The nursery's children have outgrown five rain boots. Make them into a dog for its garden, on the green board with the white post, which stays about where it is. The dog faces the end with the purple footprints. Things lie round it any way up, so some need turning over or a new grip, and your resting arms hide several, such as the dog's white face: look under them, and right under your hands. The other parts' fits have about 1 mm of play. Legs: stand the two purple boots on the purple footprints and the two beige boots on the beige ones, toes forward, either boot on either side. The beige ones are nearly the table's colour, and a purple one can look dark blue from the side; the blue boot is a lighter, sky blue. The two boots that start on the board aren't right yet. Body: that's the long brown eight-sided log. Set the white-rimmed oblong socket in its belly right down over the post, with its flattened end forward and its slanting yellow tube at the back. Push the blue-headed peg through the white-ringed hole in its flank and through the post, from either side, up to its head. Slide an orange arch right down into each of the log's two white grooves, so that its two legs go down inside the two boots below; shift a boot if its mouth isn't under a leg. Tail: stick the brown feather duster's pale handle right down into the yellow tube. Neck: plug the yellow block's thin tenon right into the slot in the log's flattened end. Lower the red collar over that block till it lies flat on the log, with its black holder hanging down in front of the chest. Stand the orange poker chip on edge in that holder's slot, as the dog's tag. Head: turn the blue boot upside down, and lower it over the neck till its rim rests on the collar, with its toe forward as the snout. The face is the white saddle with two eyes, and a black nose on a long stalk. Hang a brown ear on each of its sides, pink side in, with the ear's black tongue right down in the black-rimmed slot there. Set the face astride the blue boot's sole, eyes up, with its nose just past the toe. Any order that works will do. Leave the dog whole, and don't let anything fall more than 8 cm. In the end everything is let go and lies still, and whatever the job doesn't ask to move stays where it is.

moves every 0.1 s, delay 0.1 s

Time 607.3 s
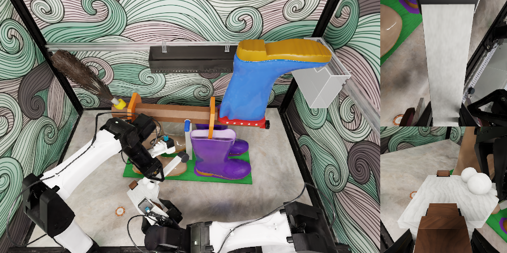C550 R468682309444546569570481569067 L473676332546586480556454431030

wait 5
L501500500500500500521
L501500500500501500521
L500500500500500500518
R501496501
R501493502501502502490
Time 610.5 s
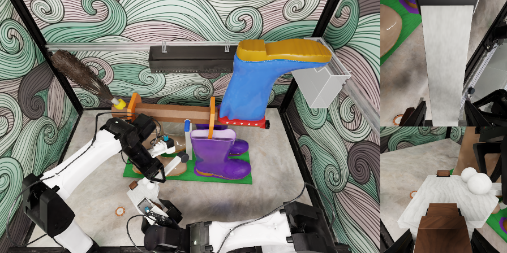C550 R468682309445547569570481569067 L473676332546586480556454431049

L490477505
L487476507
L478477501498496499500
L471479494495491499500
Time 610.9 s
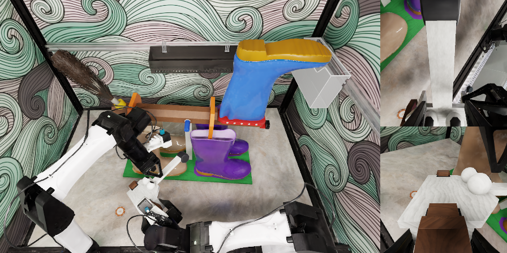C550 R468682309445547569570481569067 L471668334548586483557455431049

L463483487492485498500
L460483482491482497500
L461494477487480498500
L465505478484479498500
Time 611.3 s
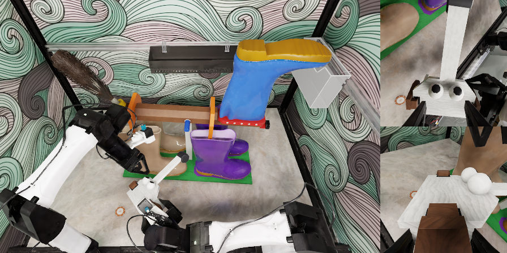C550 R468682309445547569570481569067 L459663332552584487565450443049

L470515480483479498500
L473518482483480498500
L484512487488486498500
L487511493490488498500
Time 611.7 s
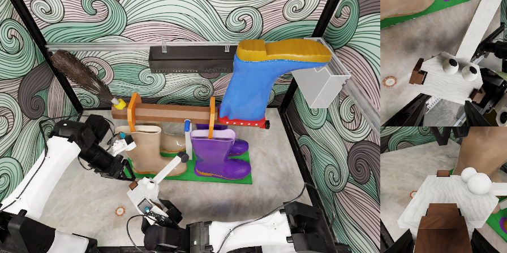C550 R468682309445547569570481569067 L449667326557581487575442467049

L489513496491488498500
L487515498491488498500
L491512499494490498500
L493509502496492498500
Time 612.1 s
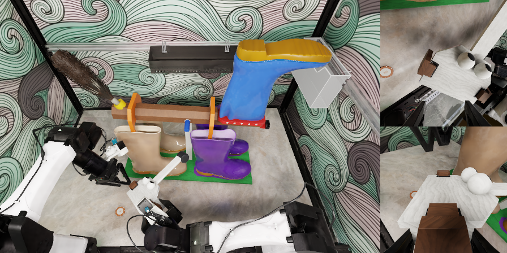C550 R468682309445547569570481569067 L444671324559579486577439482049

L495508503497493498500
L495508504498494498500
L495508503498494499500
L495508503498494499500
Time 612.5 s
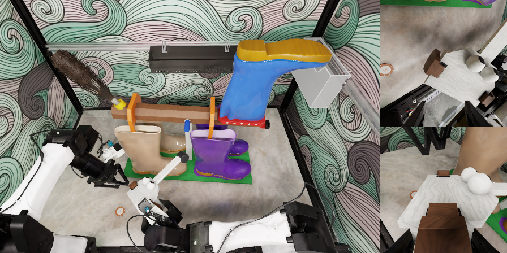C550 R468682309445547569570481569067 L443673324561578487578438490049

L494508503498494499500
L496506503498495499500
L497504502499497499500
L499502502
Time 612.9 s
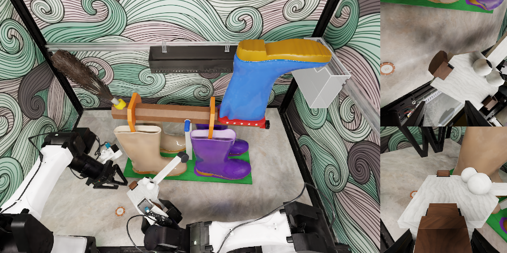C550 R468682309445547569570481569067 L441675325562578489578437495049

L499502501
hold
L499502500
hold
hold
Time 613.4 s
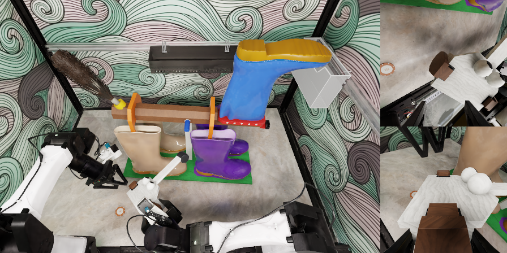C550 R468682309445547569570481569067 L441676325562577489577437496049

hold
hold
R508493493503505499490
R515486487506510497490
R522472493510515497490
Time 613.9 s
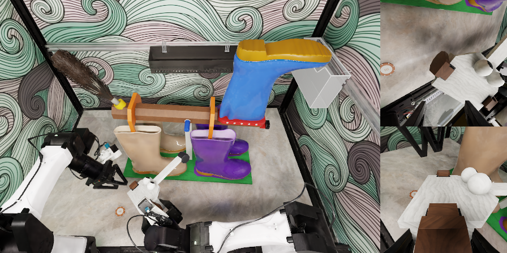C550 R468682308446547570570480568067 L441676325563577489577437496049

R526461503512518498490
R526454520513519498490
R524452529513517497490
R517451534511513497490
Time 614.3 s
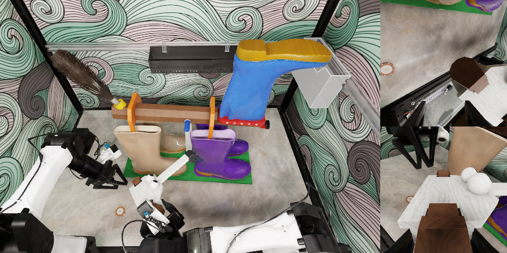C550 R471670306453541578578477559067 L441676325563577489577437496049

R512451538509511497490
R509449541509508497490
R506447542508505497490
R507446544508502497490
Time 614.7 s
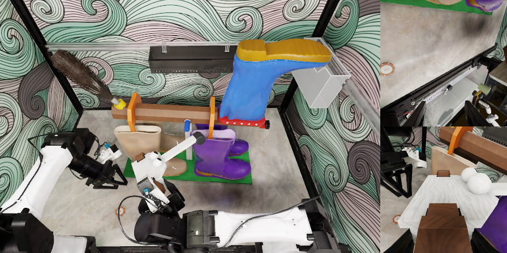C550 R473653318460534585584477549067 L441676325563577489577437496049

R505445545507500498490
R506444544507498500490
R505443544507496501490
R506444543507495502490
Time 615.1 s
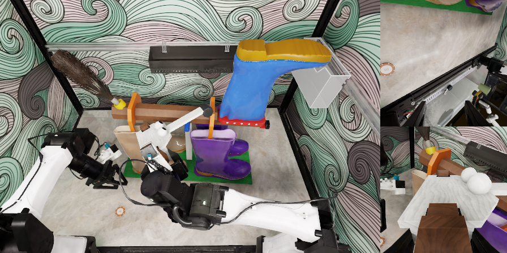C550 R477636334464528589587475543067 L441676325563577489577437496049

R507443543508495502490
R506445542508494502490
R504448543508494502490
R504452542509494501490
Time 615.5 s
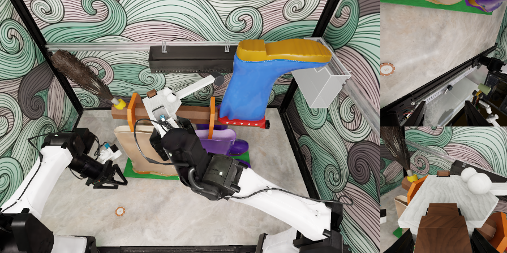C550 R484616349464519591589478540067 L441676325563577489577437496049

R505456542508495500490
R511455537509496501490
R515452533509498501490
R522453523509500501490
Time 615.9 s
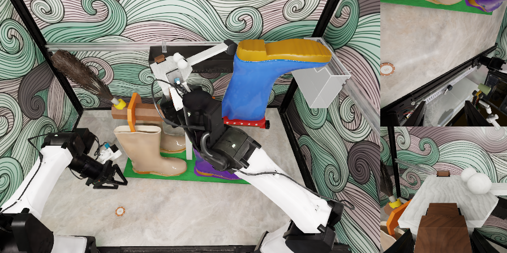C550 R491598362465509593591480536067 L441676325563577489577437496049

R526453517508502502490
R532459505506505503490
R537463498505507504490
R541470492503509505490
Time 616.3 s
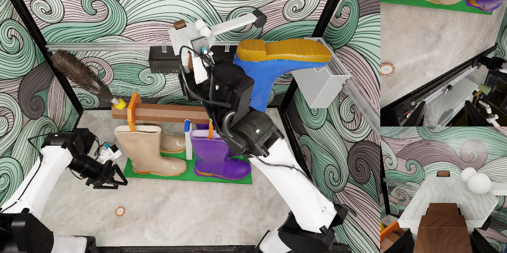C550 R504579366471496596595484528067 L441676325563577489577437496049

R548472489502512506490
R550476490502513506490
R551479493502513507490
R548484497502513507490
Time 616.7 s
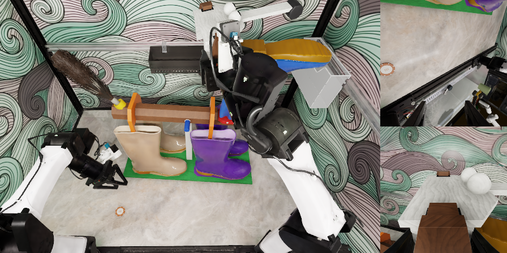C550 R519569363483490598598489516067 L441676325563577489577437496049

R530493502500509505490
R527502506498509504490
R529509508495509504490
R536512509494511504490
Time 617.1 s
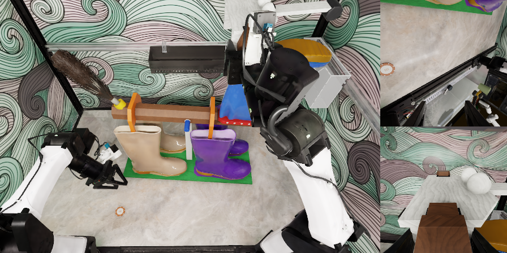C550 R532565362496488599600495503066 L441676325563577489577437496049

R527509506496508503490
R521511503497506503490
R516514503497504503490
R513517505497504503490
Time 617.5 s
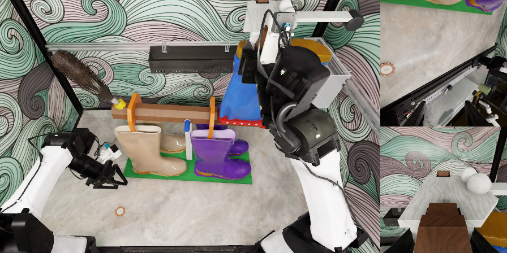C550 R543567362507492599600499493066 L441676325563577489577437496049

R506518508498502502490
R499519510
R497515510
R496510509
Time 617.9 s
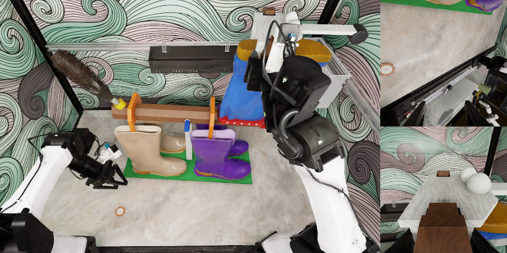C550 R547573362511496599599499489066 L441676325563577489577437496049

R496506507502499502490
R497505507503499502490
R497505507
R496507507
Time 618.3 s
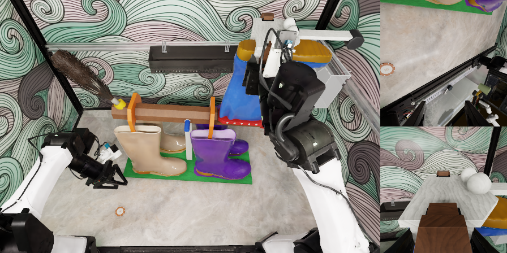C550 R547576363511496599599499489066 L441676325563577489577437496049

R496505507
R496502507
R496499507
R496499506
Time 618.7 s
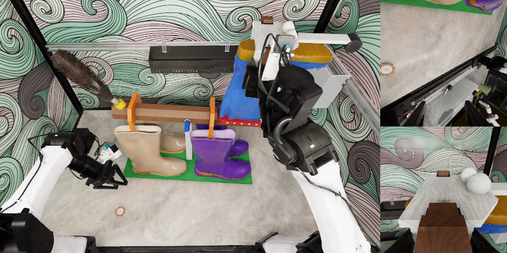C550 R547578363511496599599499489067 L441676325563577489577437496049

R496500506
R496500506
R496501506
R496500505
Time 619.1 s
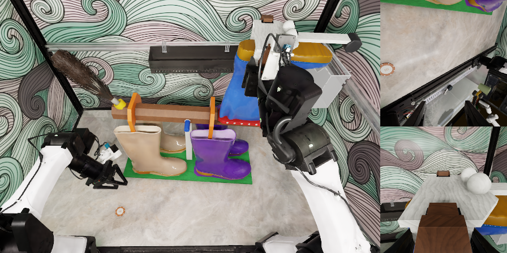C550 R547578363511494599599500489066 L441676325563577489577437496049

R496501504
R497502503
R498503503
R498503503
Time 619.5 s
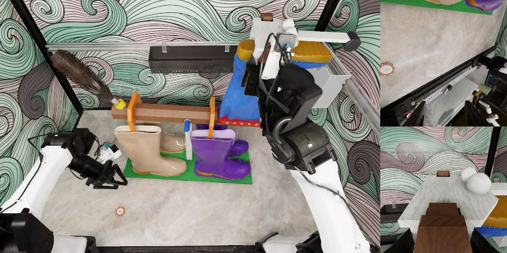C550 R546577363511493599599501490067 L441676325563577489577437496049

R499503503
R499502502
R499502501
hold
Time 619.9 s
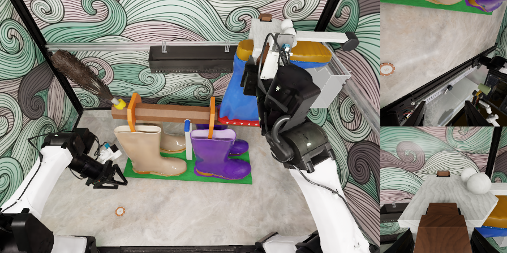C550 R546578364510494599599501490067 L441676325563577489577437496049

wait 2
R500502500
R501504501
R501505501
R502504500500501500490
R503500498
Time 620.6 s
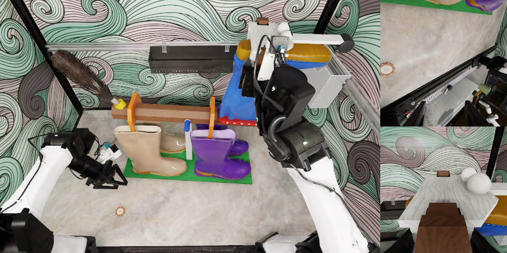C550 R545581366510496599599499490067 L441676325563577489577437496049

R505498496
R505496495503501502490
R506495493503501502490
R506493492503501502490
